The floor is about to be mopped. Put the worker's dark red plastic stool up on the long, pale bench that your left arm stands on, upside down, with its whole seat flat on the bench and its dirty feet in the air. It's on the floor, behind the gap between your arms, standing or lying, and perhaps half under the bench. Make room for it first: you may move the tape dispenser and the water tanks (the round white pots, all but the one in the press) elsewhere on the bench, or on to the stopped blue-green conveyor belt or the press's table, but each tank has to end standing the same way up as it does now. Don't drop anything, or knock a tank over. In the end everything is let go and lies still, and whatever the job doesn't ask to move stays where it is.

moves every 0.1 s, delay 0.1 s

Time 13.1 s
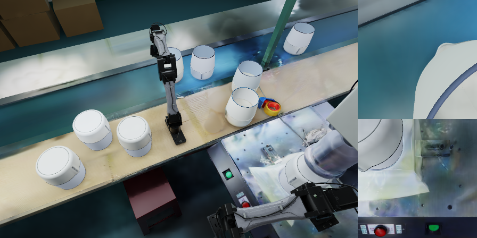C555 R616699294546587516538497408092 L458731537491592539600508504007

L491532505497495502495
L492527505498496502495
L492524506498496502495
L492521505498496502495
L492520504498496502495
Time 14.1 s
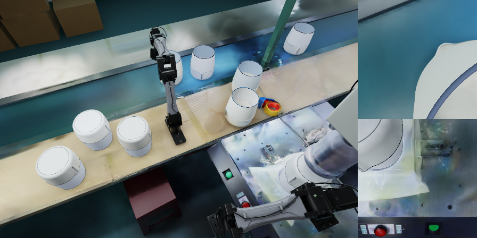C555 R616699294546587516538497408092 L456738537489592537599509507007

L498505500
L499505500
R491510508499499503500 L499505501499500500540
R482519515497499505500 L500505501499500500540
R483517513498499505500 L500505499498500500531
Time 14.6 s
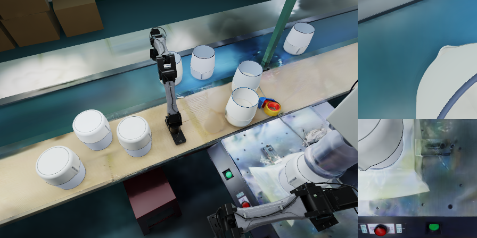C555 R614703296542589516540497408092 L455737539488591540599509509045

R481516513498500504500 L501508494496501500506
R479516512497502503500 L502508493495501500500
R474522516496502505500 L502508493495501500500
R472524517496501505500 L503495489496501500500
R473524514496503505500 L504483484496501500500
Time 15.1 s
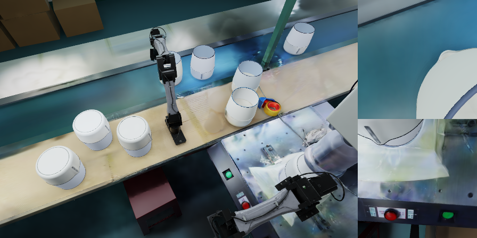C555 R604712304532594514546497411092 L455738539488591539599509509050

R473525513496503505500 L505472481
R481516509497504503500 L504469485
R481516508497504502500 L509459483
R478518509497504503500 L514454478501503501500
R471524512496502505500 L518446473501503501500
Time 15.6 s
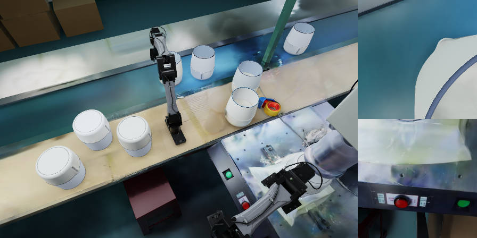C555 R594722311525596509548496412092 L457736535490594533599508508050

R479517508497503503500 L516446477503503502500
R479517507496504503500 L527451476503506501500
R476518507496504503500 L536461473501509501500
R469524510495502505500 L544468470499511500500
R477518505496503504500 L536474474499509500500
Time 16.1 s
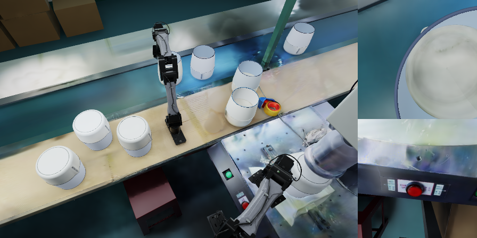C555 R585729316518598505551495414092 L464726531491593534600508503050

R477517504496504504500 L535480471499509500500
R474519506495503504500 L535483469498509500500
R467525507493502506500 L541484466497510500500
R475520504494502505500 L534481473499509500500
R475520503493504505500 L533481472500509500500
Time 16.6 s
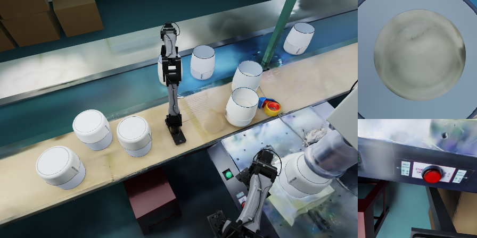C555 R572738320511599500555494416092 L481723524496595532599508489050

R471521504493504506500 L533483469499508499500
R462526506492502508500 L538484465498510499500
R470521502493503507500 L532483470499508499500
R470520501493504507500 L531484469500508499500
R467520502493504507500 L531486467499508498500
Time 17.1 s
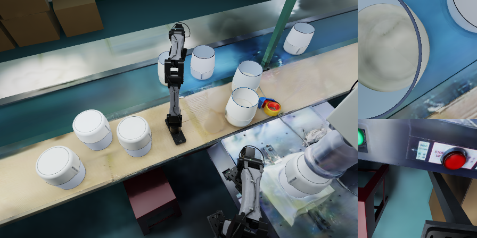C555 R562745324506600495555493417092 L493722518500595531597507477050

R460524502491502508500 L537486463499509498500
R468520499492503507500 L531485469499507498500
R469520498492504506500 L530485468499507498500
R467521498492504506500 L529487467499507498500
R460525498490503507500 L534488462499509498500
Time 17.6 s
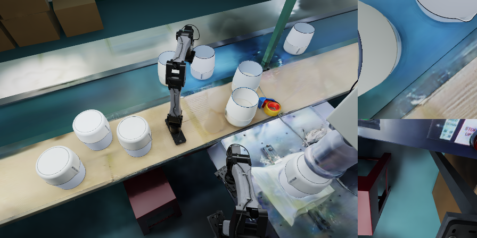C555 R550753327500599489558491419092 L506721511504596528594506466050

R469520497491503506500 L527487466499508498500
R470519497491504506500 L526487467499507498500
R468521497491504506500 L526488466499507497500
R461525496489503507500 L532489461498509497500
R468521493490503506500 L526489465499508497500
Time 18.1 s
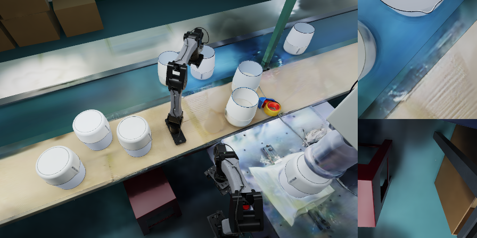C555 R537761330494598482560489421092 L519721502508596526589505454050

R470521494491504506500 L524488466499507497500
R469523494490504506500 L524489464499507497500
R464528494489503506500 L529490461498509497500
R471522492490502505500 L523489465499508497500
R473522494490503506500 L521489466499507497500
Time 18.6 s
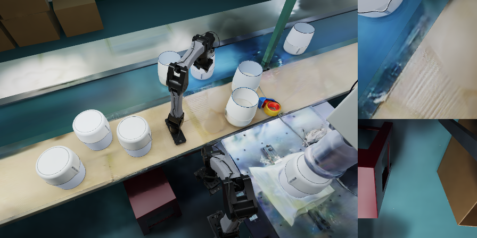C555 R525771331488596476561488422092 L533721494513596524582503442050

R473525495490504506500 L522490464498508497500
R469532495488503506500 L527490460498509496500
R474523495490503505500 L521490465499508497500
R475523500492504506500 L519491465498507496500
R476525504492504507500 L520490465499508496500
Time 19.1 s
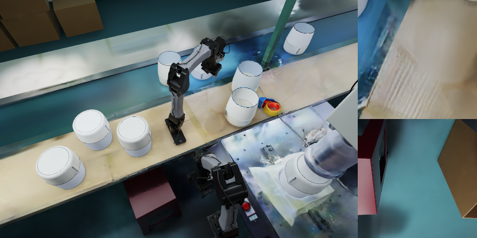C555 R517781331483593468561485422092 L543721485516596521575502434050

R474533505491504507500 L526489461499510495500
R479526501491503506500 L521489467499508495500
R480526501492503506500 L520489468499507495500
R481527504492504507500 L522489467499507494500
R480536504491504508500 L528490463499510494500
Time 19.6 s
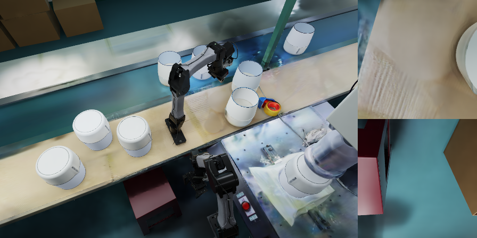C555 R510794335476590464560485422092 L553722475519597517567500426050

R485528499491504506500 L523490469499508494500
R487528499491504506500 L524490471499508494500
R487530501492504507500 L527491471499508493500
R486538504491504508500 L533491466499510493500
R490530498491504507500 L528492472499508493500
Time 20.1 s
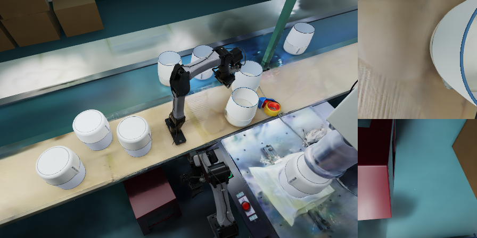C555 R506809338469586460559485421092 L563722463523596514556499417050

R491529497491504507500 L529492473499507493500
R492530500492504508500 L531490472499508492500
R492538502492505508500 L535490467499510492500
R495530497492504507500 L530489472499508492500
R495530495492504507500 L530487473499508491500
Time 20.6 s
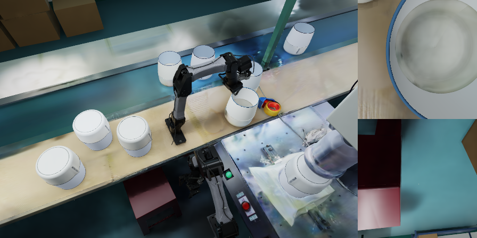C555 R503823341462583458557486419092 L573724451526596511545498411050

R494531497492504508500 L531486471499508491500
R493539500492504509500 L536485465499510491500
R496531495492503508500 L530486469499508492500
R496530492491504508500 L528487470499508491500
R494531493491504508500 L528486469499508491500
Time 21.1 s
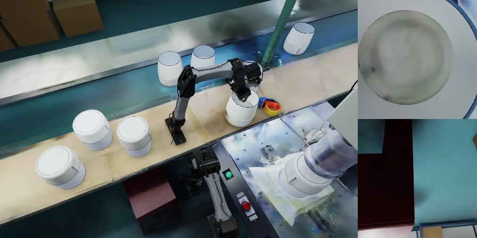C555 R502836343455579458555488418092 L582724441530595508535496406050

R493538496492505509500 L533486464499509490500
R496530491492504508500 L529486470499508491500
R496529488491504508500 L519486482498504492500
R495531490491505508500 L511484494498501493500
R493537493492505509500 L508483497498500494500
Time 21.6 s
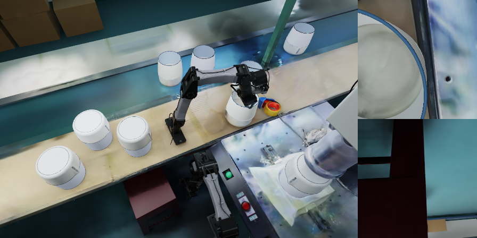C555 R499851347448575460553492416092 L589725432533594505527495404050

R496529488491504508500 L508483497498500494500
R497524484491504507500 L507485497498500494500
R497519485491504507500 L505487497498500495500
R497518487492504507500 L504488497498501496500
R498516486492504506500 L504490497499501496500
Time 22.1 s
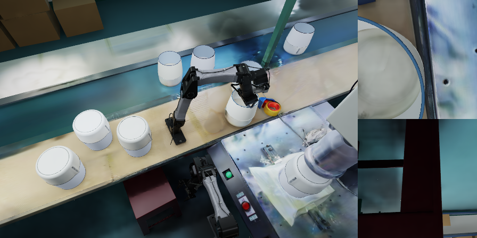C555 R498862348442572461552495414092 L590723432536593505527494404050

R499513484491504505500 L502493498
R499510485491504505500 L500498499
R499509486491504505500 L499498499
R500508485491504504500 L499498500
R500508483491504504500 L499498500
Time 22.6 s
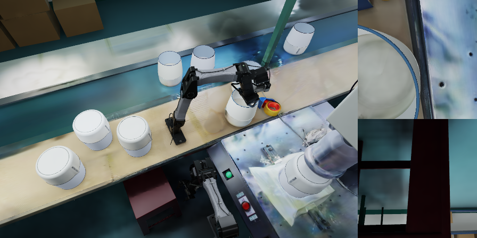C555 R497867349439569462550497414092 L591722432538592503526493404050

R500508482491503504500
R500507483491503503500
R501504484491503503500
R501501484491503502500
R501500484491503502500
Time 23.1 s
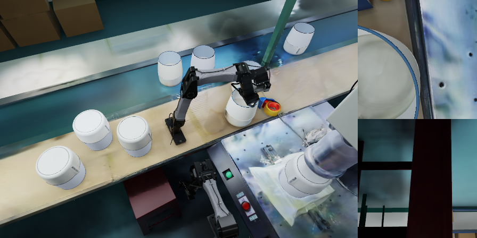C555 R496870348438569463550498413092 L591722432538592503526493404050

R501500484490503502500
R501500484490503502500
R502499484491503501500
R503498485492502500500
R502497489494501500500
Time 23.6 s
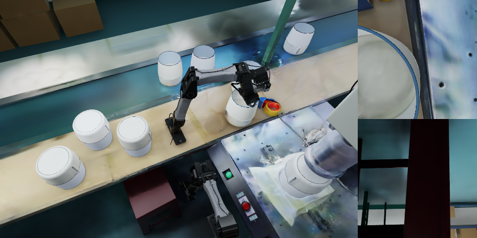C555 R496870347435566461548495412092 L591721432539592503526493404050

R501498491495500500500
R501500493497500500500
R501501495
hold
hold
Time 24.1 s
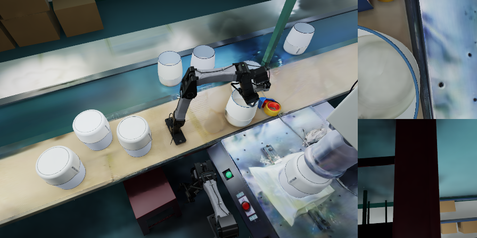C555 R497870344435564459547492412092 L591721432539592504526493404050

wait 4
R500500502
R500500503
R500500503
R500500503
R500500503
R500500503
R500500503
R500500503
R492509497 L503513501
R486516492501498500500 L506524501
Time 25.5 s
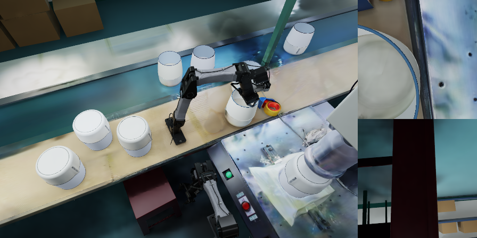C555 R497870344435564459547491412092 L591722432539592503526493404050

R486517492 L506522501
R482518489 L511517502
R481515490 L514512502500499497500
R480514495 L514515502
R483510498 L511515501
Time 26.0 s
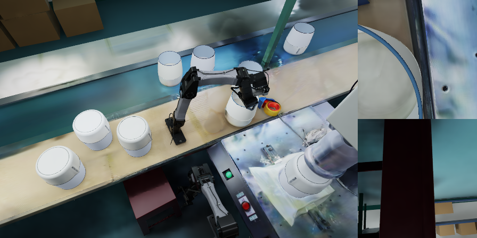C555 R492876339437564457549491413092 L592729432538592503526493404050

R485508500 L511515501
R486507501 L510517501
R486507501 L509519501
R486507499 L509521501
R486507498 L509521501
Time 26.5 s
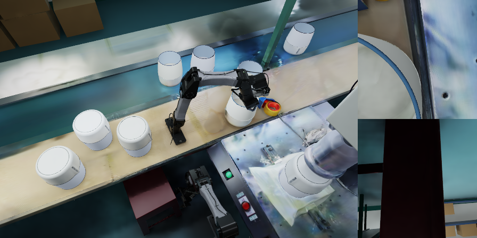C555 R489879339436565458549491413092 L594731432540591504526492404050

R487507498 L509522501
R488506499 L508522501
R490504500 L507519501
R492502501 L506517501
R493501501 L505515501
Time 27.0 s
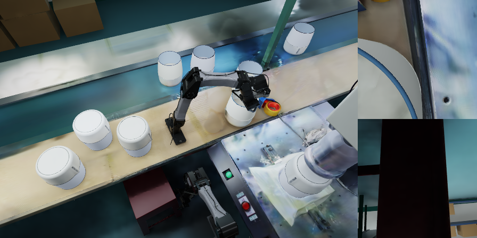C555 R487881338436565458548491413092 L596733432541591504526492404050

R493501501 L504515500500499503500
R493501501 L504515500500499503500
R494501500 L503515501500499503500
R495500500 L503513501499499503500
R497500500 L501509501
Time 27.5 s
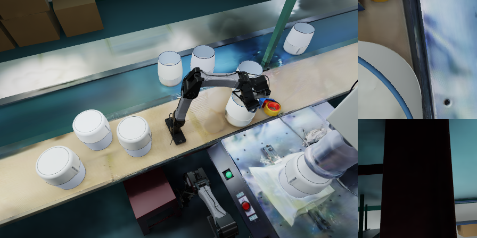C555 R486881338436564458548491413092 L596736432540592504526492404050

L501503500
hold
hold
hold
hold
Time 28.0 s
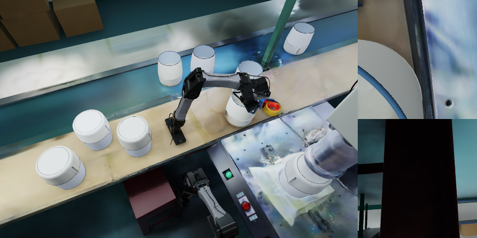C555 R485881338436564458548492413092 L597737432538592503527492404050

R500500500500500500460 L500499500500500500460
R500500500500500500460 L500499500500500500460
R500500500500500500460 L500499500500500500470
R500500500500500500460 L500499500500500500490
R499500501501500500460 L500499500501501500494
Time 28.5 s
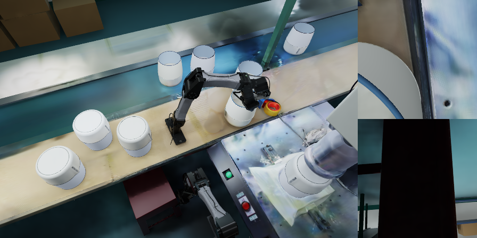C555 R486881338436564458548491413048 L597737432538592503527492404007

R499500501501500500460 L500499500501501500494
R499500501501500500460 L500499500501501500494
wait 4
L500489501
L500481501
L499478501
L499473500
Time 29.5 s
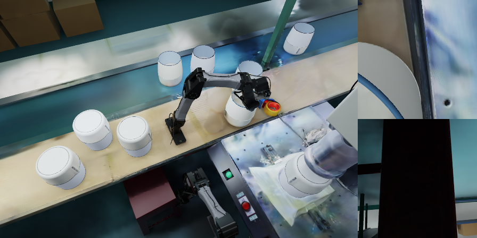C555 R486881338436564458548491413048 L597737432536593503528492404007

L500470501
L501471501501501497494
L501474501501501497494
L500477500
L500478500
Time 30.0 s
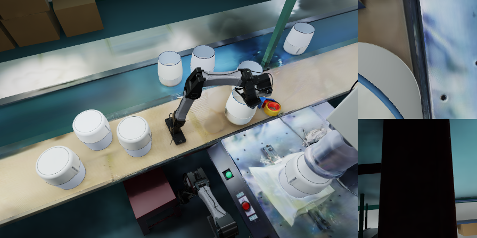C555 R486881338436564458548491413048 L596731432536593503528492404007

L501478500
L501477500501501497494
L501480500501501497494
L501483500501501497494
L501485501501501497494
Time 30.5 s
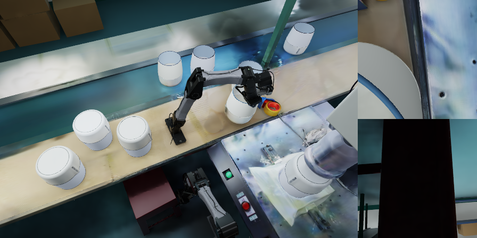C555 R486881338436564458548491413048 L596728432536593503528492404007

L501486501501501497494
L502485501501501496494
L502486501501501496494
L502490501501500497494
L500493501
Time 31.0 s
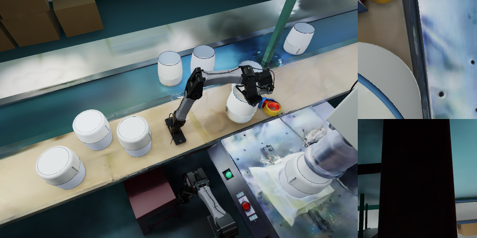C555 R486881338436564458548491413048 L597726432537593503527492404007

L500494500
L499496500
L499496500
L499496501
L499496501
L499496501
L499496500
L499496500
L499496501
L499496501
L499497501
L500498501
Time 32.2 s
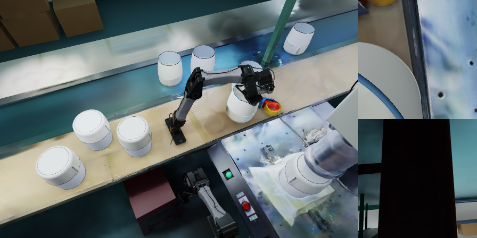C555 R486881338436564458548491413048 L597725432538593503527492404007

hold
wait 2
R497490501498500502490 L489498509500496500494
R495481502496501504490 L477494519500492500494
R495481501496501504490 L477495518500493501494
R494475498495502505490 L472497523500490502494
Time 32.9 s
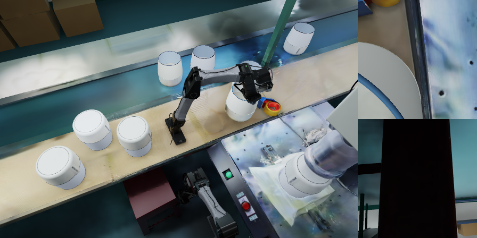C555 R486881338435564458548491413048 L593721435540592505531491405007

R493468496494503507490 L469502523500489503494
R491463496493503508490 L464506524499488505494
R489464495493504508490 L460505527499487505494
R487466495494504508490 L460503528499486504494
R485467494494505509490 L459504527499486504494
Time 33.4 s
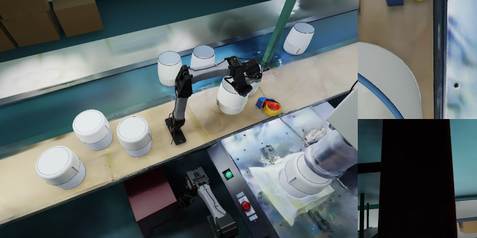C555 R488879331434563458546489412048 L581717445540591510543491410007

R484469499495504509490 L469508519499490505494
R483470498496503509490 L469510518498490505494
R483470496496503509490 L467511519498489505494
R483470494497503509490 L461511522498487505494
R483471497496503509490 L469510517498490504494
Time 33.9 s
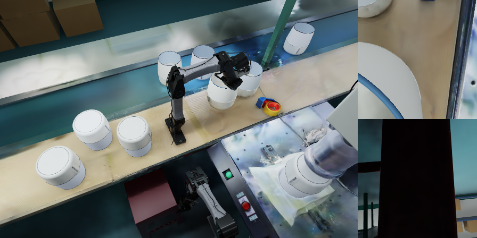C555 R488879326433563460543489410048 L569715452538591516555492417007

R483472496496503509490 L468510516498490504494
R483472494496503509490 L467511517497489504494
R484472490496503509490 L461513520497487505494
R484472494496502509490 L469513515497490505494
R484473494496502509490 L469513512496490505494
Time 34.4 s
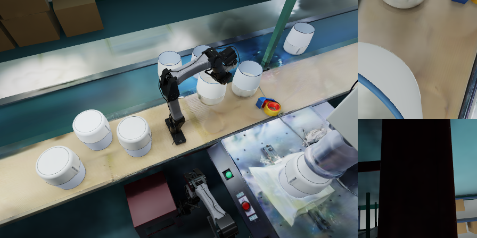C555 R488879320432563463540490409048 L554712461535591523569491428007

R484473492496502509490 L468514514496489504494
R485474488496503509490 L462515517496487504494
R486474492496502509490 L469515512496490504494
R485475491497502509490 L469514510496491504494
R485476490497502509490 L468515511495490504494
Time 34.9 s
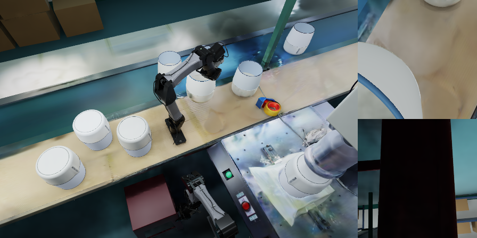C555 R487878315430563465537490408048 L541712467532590529580491440007

R486477486498502509490 L462516515495488504494
R487478490498501509490 L471516510495492504494
R489484490499500508490 L472516507495492504494
R491489489500501506490 L471516508495492503494
R494494485501501505490 L464516513494489503494
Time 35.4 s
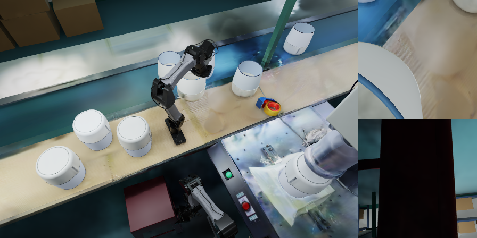C555 R486877311429563468533489406048 L527712472525590534589492456007

R495493487501500505490 L473515509494492503494
R497498492501500503490 L475516507494493502494
R499502496501501501490 L474516507494493501494
R501507495502501499490 L467516511494489501494
R500506497 L463515513495488501494
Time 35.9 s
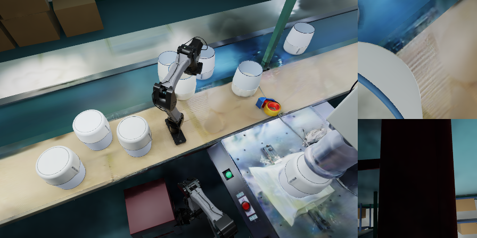C555 R486879307429563470532491406048 L514712477518591538596492472007

R499502499 L464516513494489501494
R497498502 L466517513494489500494
R496497503 L467516514494489500494
R496497503 L468517516494490499494
R496497503 L467517519494490498494
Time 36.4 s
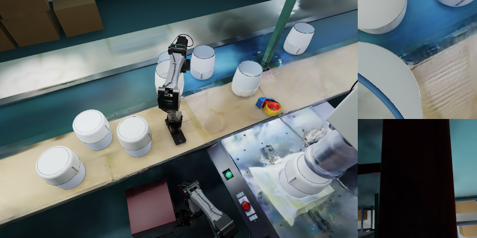C555 R487881306429564471531491405048 L495712482506591542600494498007

R496497503 L480517517494495498494
R497497503 L481516521495495498494
R497498502 L478513525497495497494
R498498502 L469512531498491497494
R498498503 L475508529500493498494
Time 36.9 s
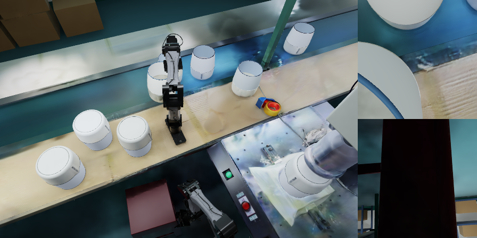C555 R487881306429564471531491405048 L482716485499593536599495516007

R499498502 L477505533502495498494
R499498502 L474504535503495498494
R499498503 L466505539502492498494
R499498503 L472507535501494498494
R499498502 L474509536501495498494
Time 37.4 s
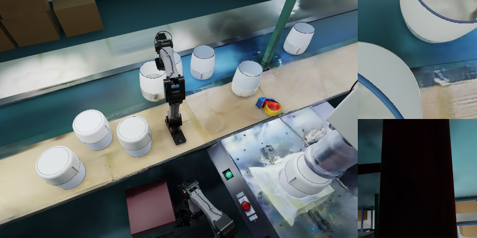C555 R486881306429564471531491405048 L470716492494593536595494529007

R499498503 L472509537502495498494
R499499503 L465509540502493498494
R499499502 L472509535502495498494
R499499503 L473511537502495498494
R499499502 L473512538502495498494
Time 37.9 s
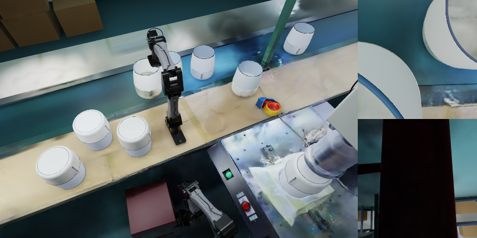C555 R486880306429564471531491405048 L460717500491593536592494538007

R499499502 L466513542501492498494
R499499502 L471514536501493498494
L471515536502493498494
L469517536501492498494
L463518540501490499494
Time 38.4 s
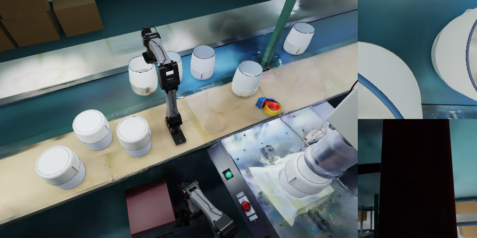C555 R486880306429565471531491405048 L450718510489593536589493546007

L470518533501492499494
L471523531500492499494
L469525531500492499494
L470523530500492499494
L472530526500493499494
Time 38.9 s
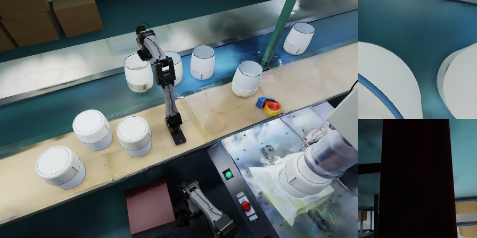C555 R486880306429565471531491405048 L441721519486592536585492552007

L477533522500494499494
L482529519500495500494
L484532518500496500494
L486535515499497500494
L488538513499497499494
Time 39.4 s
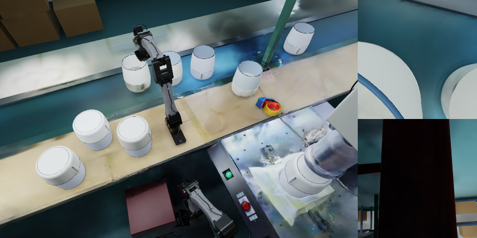C555 R486880306429565471531491405048 L436725524484592537582492556007

L489538510498497498494
L490536509498498498494
L491534509
L492534509
L493535508
